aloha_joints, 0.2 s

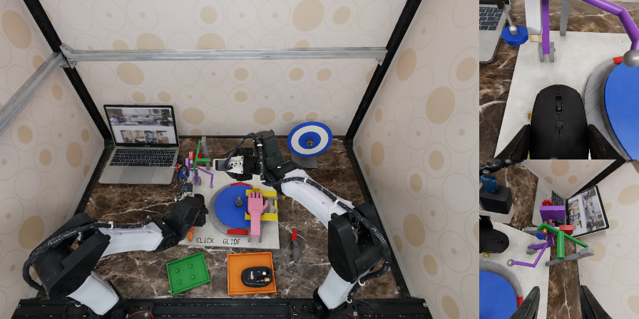R joints 28 96 74 -8 -27 -66, 399 -12 235, 47 76 -45, 72 -3 69, 43. L joints -42 92 36 12 -27 -27, 331 106 61, 78 -10 -62, -8 -99 6, 60. Camera -135 -54 879, 65 0 -76, -1 -100 0
[-0.739, 1.603, 0.629, 0.217, -0.466, -0.480, 0.65, 0.492, 1.680, 1.298, -0.136, -0.474, -1.157, 0.46]

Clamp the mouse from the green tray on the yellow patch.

[-0.735, 1.608, 0.626, 0.231, -0.493, -0.470, 0.21, 0.492, 1.680, 1.298, -0.136, -0.476, -1.157, 0.45]
